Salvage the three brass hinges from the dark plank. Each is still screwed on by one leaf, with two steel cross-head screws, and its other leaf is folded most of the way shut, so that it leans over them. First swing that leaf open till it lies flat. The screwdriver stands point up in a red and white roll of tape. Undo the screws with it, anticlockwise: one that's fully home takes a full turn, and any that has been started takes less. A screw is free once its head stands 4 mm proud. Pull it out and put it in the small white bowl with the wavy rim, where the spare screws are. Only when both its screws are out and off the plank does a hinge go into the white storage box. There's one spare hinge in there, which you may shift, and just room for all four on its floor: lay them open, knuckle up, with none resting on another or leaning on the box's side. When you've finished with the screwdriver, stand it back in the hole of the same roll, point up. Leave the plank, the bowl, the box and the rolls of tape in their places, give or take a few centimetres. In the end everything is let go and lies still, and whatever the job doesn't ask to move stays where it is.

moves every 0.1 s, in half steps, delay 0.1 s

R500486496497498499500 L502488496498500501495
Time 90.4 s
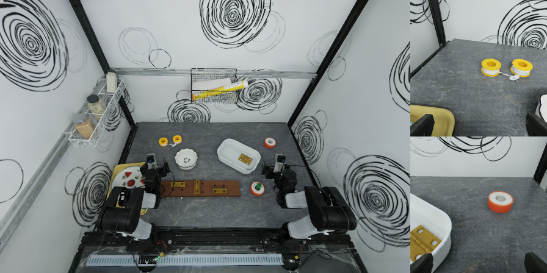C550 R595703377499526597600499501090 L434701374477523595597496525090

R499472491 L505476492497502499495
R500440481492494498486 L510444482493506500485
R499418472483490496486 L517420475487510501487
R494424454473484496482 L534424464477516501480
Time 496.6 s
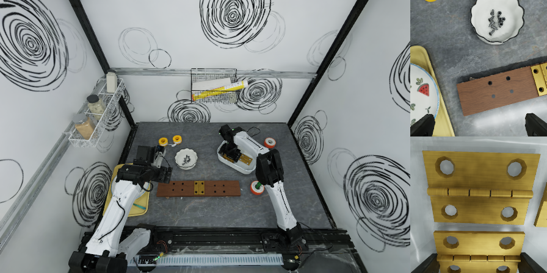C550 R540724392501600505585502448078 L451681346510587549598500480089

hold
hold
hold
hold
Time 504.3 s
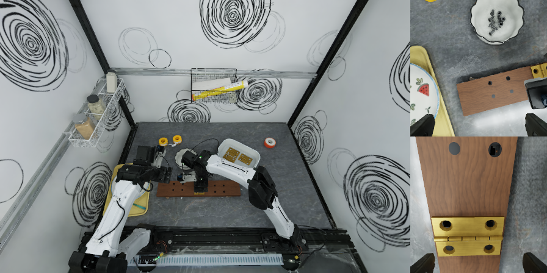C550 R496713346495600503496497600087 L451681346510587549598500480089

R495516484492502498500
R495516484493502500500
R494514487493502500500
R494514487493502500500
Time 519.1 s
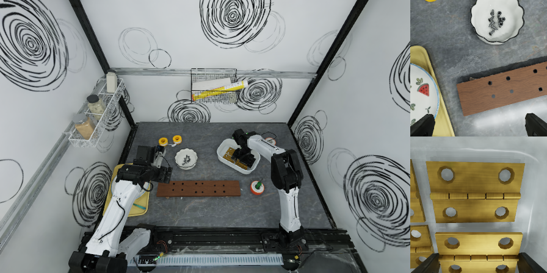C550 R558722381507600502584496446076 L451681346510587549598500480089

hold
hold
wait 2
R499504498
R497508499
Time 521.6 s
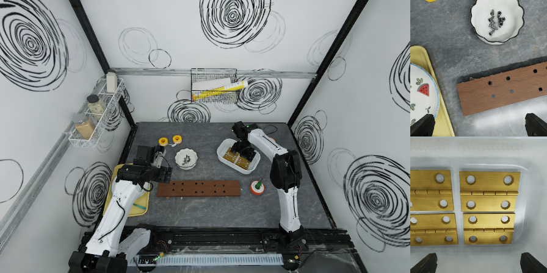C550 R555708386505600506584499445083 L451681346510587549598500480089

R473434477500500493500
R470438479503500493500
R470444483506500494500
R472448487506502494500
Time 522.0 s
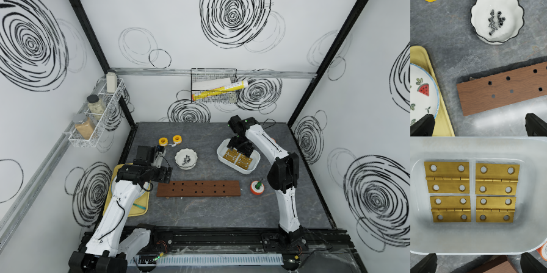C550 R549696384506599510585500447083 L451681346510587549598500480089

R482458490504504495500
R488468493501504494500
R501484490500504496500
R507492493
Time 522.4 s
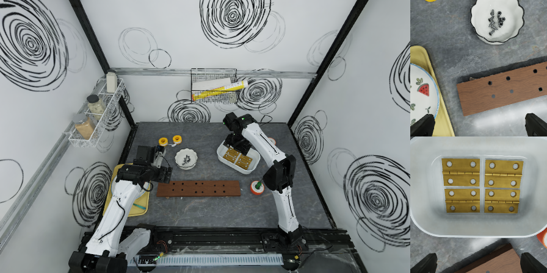C550 R544690384508599514585501447083 L451681346510587549598500480089

R507496493
R507496496
R507496496
R505496497
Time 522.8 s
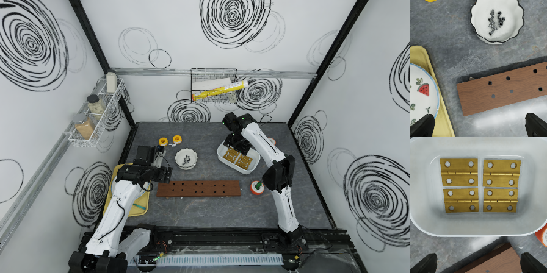C550 R545690383509599513584500446083 L451681346510587549598500480089

R505496497
R505496497
R505496497
R505496497
R505496497
R505496497
R503496498
R503496498
R503496498
R502496499
R502496499
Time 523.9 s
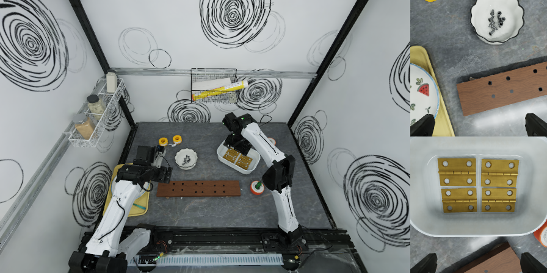C550 R545690383510599512584499446083 L451681346510587549598500480089

R500492500
R500492500
R501492502
R501492502
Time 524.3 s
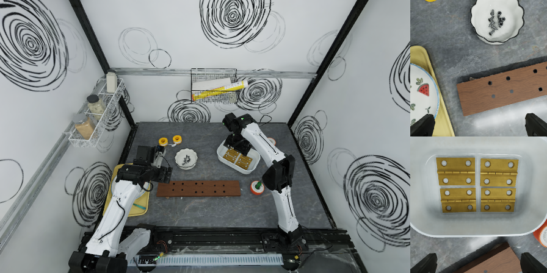C550 R545690383510599512584498446083 L451681346510587549598500480089

R501492502
R500492500
R500492500
R500492500
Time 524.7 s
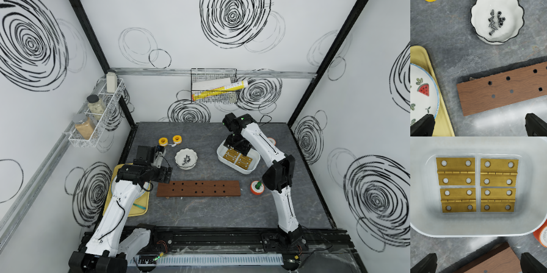C550 R545690383510599512584498446083 L451681346510587549598500480089

R501492502
R501492502
R501492502
R501492502
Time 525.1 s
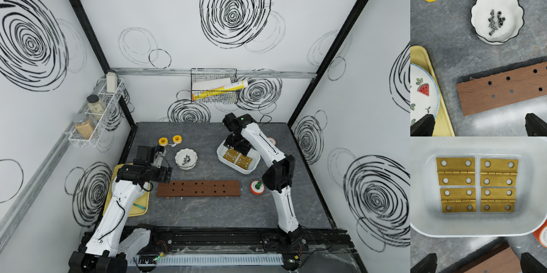C550 R545690383510599512584498446083 L451681346510587549598500480089

R501492502
R501492502
R501492502
R500492500
R500492500
R500492500
done
